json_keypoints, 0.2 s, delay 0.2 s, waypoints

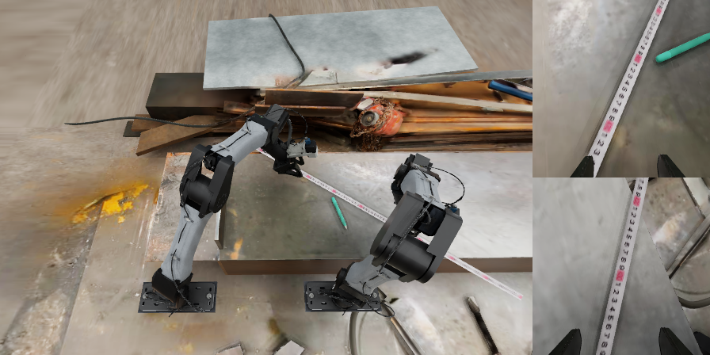R 185 -453 76, -25 -48 -84, -93 37 6, 58. L 383 -129 71, -19 -68 -71, -98 19 7, 47. Camera -97 -7 871, 49 -1 -87, -1 -100 1
{"right": {"points": [214.5, -395.4, 177.3, 220.8, -467.1, 73.8, 148.6, -438.6, 78.8]}, "left": {"points": [405.1, -47.9, 156.2, 349.8, -122.8, 73.4, 415.4, -135.8, 68.6]}}

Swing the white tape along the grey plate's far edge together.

{"right": {"points": [222.3, -408.5, 167.4, 220.1, -486.1, 68.0, 153.0, -447.0, 69.3]}, "left": {"points": [418.9, -75.4, 143.1, 355.0, -148.2, 65.0, 416.8, -170.9, 63.4]}}
